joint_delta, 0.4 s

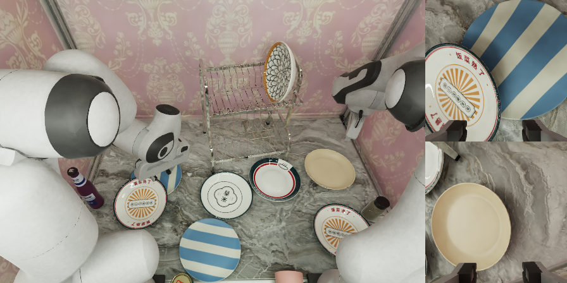R joints -7 23 -10 -117 5 125 -35, 521 -458 138, -24 7 -97, 84 -49 -24, 40. L joints 16 6 -26 -153 21 144 -23, 367 254 103, -17 20 -96, 62 -74 -26, 48. Camera -122 68 871, 64 0 -77, 0 -100 -1

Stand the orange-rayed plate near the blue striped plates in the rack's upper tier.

R480553518515541526473502 L500494501494499502502501
